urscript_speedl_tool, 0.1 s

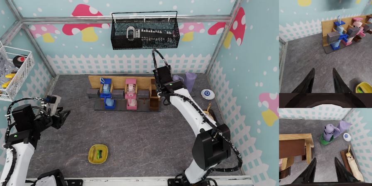R 158 661 541, 29 70 65, 96 -24 -16, 48. L -364 671 410, 37 47 80, 91 0 -41, 43. Camera 882, 0 79 61, 100 0 0

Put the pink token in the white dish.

speedl(in_tool([-0.012, -0.106, -0.094, 0.13, 0.09, -0.01]), a=5) # right
rq_move(129) # right
speedl(in_tool([0.000, 0.000, 0.000, 0.00, 0.00, 0.00]), a=5) # left
rq_move(142) # left
